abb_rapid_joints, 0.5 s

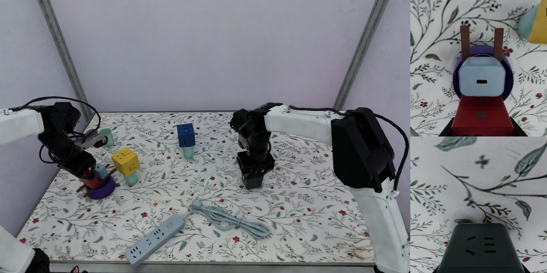R joints 37 129 107 -67 -1 23, 347 -136 40, 0 1 -100, 24 -97 -1, 58. L joints 0 90 66 -58 4 27, 302 390 96, 14 -7 -99, -46 -89 0, 48. Camera -162 1 650, 76 3 -65, 2 -100 -2
T_ROB_R: MoveAbsJ [37.1,129.2,106.5,-67.2,-1.0,23.2], vmax, fine, tool0;
T_ROB_R: g_MoveTo 57.8;
T_ROB_L: MoveAbsJ [0.0,89.8,66.4,-58.4,4.0,27.4], vmax, fine, tool0;
T_ROB_L: g_MoveTo 47.5;

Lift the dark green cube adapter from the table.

T_ROB_R: MoveAbsJ [39.3,118.2,100.7,-58.4,-0.2,20.9], vmax, fine, tool0;
T_ROB_R: g_MoveTo 41.6;
T_ROB_L: MoveAbsJ [0.0,89.6,65.5,-57.3,4.0,27.4], vmax, fine, tool0;
T_ROB_L: g_MoveTo 74.1;
